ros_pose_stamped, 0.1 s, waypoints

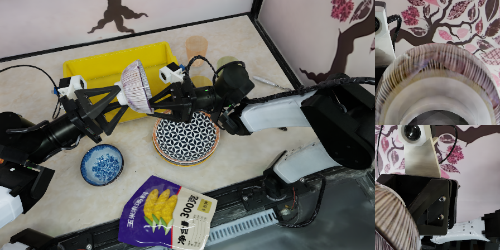R 209 -27 249, 1 99 13, 0 13 -99, 27. L 210 38 304, 29 -95 13, 0 14 99, 45. Camera -112 -12 711, 48 -15 -87, -29 -96 0
right_pose: {position: {x: 0.2087, y: -0.0268, z: 0.2491}, orientation: {x: -0.660, y: 0.004, z: 0.000, w: 0.751}}
right_gripper: {position: 0.0269}
left_pose: {position: {x: 0.2101, y: 0.0376, z: 0.3039}, orientation: {x: 0.648, y: 0.111, z: 0.098, w: 0.747}}
left_gripper: {position: 0.0447}

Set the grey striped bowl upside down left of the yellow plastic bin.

right_pose: {position: {x: 0.2059, y: -0.0433, z: 0.2402}, orientation: {x: -0.678, y: 0.071, z: 0.014, w: 0.731}}
right_gripper: {position: 0.0465}
left_pose: {position: {x: 0.2349, y: 0.0902, z: 0.2956}, orientation: {x: 0.669, y: 0.151, z: 0.142, w: 0.713}}
left_gripper: {position: 0.0000}
